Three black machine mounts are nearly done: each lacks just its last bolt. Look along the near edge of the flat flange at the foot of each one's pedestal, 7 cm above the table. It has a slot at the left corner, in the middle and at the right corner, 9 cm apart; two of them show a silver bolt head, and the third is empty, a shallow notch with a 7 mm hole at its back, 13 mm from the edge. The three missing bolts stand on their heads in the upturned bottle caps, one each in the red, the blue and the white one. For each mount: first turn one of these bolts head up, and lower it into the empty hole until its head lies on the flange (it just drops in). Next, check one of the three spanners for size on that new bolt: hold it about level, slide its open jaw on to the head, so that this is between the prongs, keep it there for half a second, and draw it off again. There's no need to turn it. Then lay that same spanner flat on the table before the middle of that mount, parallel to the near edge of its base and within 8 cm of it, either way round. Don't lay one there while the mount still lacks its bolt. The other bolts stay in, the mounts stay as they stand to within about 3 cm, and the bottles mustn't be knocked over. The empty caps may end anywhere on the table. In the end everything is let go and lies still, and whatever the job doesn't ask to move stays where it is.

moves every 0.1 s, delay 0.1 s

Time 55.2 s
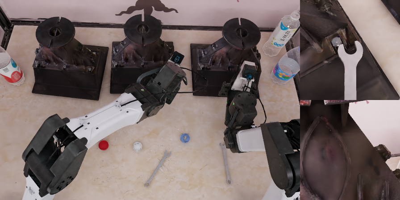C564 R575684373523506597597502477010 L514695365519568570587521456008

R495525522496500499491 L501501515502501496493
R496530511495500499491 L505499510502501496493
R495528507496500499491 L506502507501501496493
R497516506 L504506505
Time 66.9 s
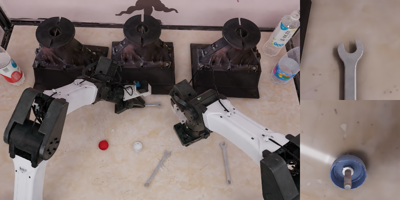C564 R535708319500600500590500543033 L498718353577564501502499400008

L500498503
L500498503
L500498503
L500498502
L500498502
L500498502
L500498501
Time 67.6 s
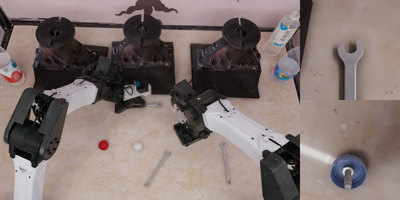C564 R535708319500600500590500543033 L498718354577564501502499400008

L500499501
hold
R497501505501492500500
R494504509501484500500
R491509512502480501500
R490515515502478501500
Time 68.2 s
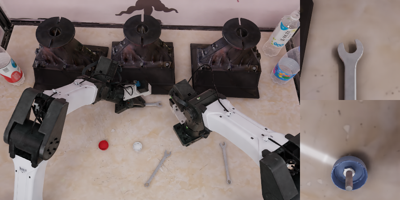C564 R534708320500600500588500548033 L498718354577564501502500400008

R493517511502483501500
R494516509501488500500
R497513506501493500500
R499513502500496500500
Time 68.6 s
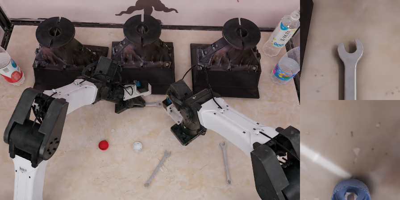C564 R533713322500600501580500560033 L498718354577564501502500400008

R500510501500497500500
R501509500
R501508500
R501507499
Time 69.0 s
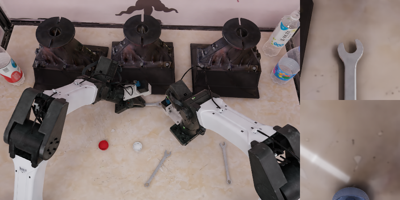C564 R532714323499600501579500561033 L498718354577564501502500400009

R502507499
R502507499
R502507499
R501504500
